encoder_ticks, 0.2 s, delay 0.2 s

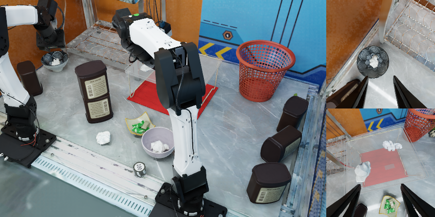R joints 53 104 99 -63 36 63, 327 -34 218, 65 -13 -75, -26 -96 -6, 84. L joints 17 84 61 -36 -9 -14, 340 439 133, 44 30 -85, 55 -83 0, 53. Camera -437 -434 807, 66 32 -68, 44 -90 0
2652,3233,3174,1326,2459,2760,84,2246,3003,2739,1639,1949,1885,53

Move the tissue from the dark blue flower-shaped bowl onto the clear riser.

2725,3427,3452,1129,2553,2890,84,2291,3079,2821,1560,1964,1848,52
